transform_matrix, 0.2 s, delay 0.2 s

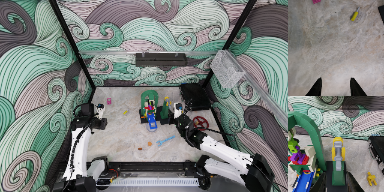R 307 -130 228, 95 20 -24, 20 -98 -2, 33. L 233 324 189, 46 -6 -88, -14 -99 0, 45. Camera -126 57 887, 64 0 -76, 0 -100 0
right matrix: 0.236 0.197 0.952 0.307 0.024 -0.980 0.196 -0.130 0.972 -0.023 -0.236 0.228; gripper: 0.033
left matrix: 0.875 -0.136 0.465 0.233 -0.122 -0.991 -0.061 0.324 0.469 -0.003 -0.883 0.189; gripper: 0.045

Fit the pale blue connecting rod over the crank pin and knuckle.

right matrix: 0.422 0.261 0.868 0.258 0.102 -0.965 0.241 -0.116 0.901 -0.013 -0.434 0.189; gripper: 0.038
left matrix: 0.875 -0.135 0.464 0.233 -0.120 -0.991 -0.061 0.323 0.468 -0.003 -0.884 0.189; gripper: 0.046
